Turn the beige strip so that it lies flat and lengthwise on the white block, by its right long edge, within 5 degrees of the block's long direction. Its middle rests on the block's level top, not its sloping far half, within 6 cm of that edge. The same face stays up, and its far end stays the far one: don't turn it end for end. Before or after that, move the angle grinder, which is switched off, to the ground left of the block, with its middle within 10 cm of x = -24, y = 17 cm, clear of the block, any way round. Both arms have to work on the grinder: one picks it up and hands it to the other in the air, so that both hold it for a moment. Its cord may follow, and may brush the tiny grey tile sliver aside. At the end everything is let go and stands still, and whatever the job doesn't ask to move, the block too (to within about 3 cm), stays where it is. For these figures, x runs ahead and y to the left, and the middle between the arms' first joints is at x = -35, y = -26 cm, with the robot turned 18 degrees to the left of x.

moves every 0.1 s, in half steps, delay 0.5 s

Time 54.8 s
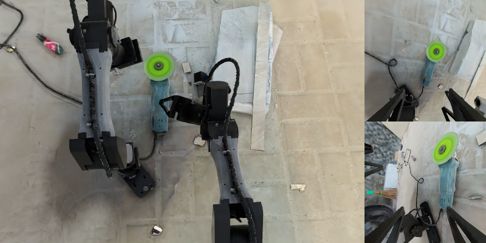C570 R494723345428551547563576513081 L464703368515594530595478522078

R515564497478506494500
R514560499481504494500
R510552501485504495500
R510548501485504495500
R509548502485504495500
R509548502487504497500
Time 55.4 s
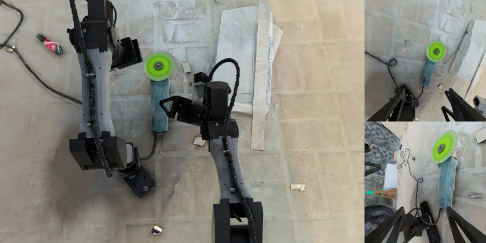C570 R494724344429553547564576511081 L464703368515594530595478522078

R509548502487504497500
R509548502487504497500
R509548502487504497500
R509548502487504497500
R510542501488504495500
R508528499491502498500
R504512498
R501504496
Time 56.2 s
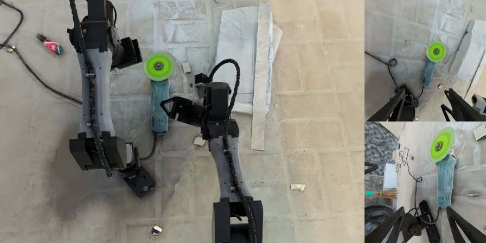C570 R495726344429553546564576510081 L464703368515594530595478522078

R500504497
R500504497
R498504496
R498504496
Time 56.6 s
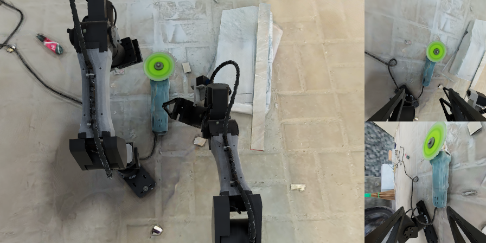C570 R496730345430556545565576505081 L464703368515594530595478522078

done
